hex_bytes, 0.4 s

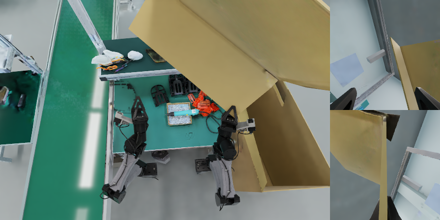R 244 842 310, 13 -79 60, 22 61 76, 5. L -165 867 356, 2 -63 78, 25 -75 -61, 88. Camera 1437, -5 94 34, 100 5 0

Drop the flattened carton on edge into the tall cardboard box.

AE172F7C17FF9B061AFFF9B569A7559536A490207C
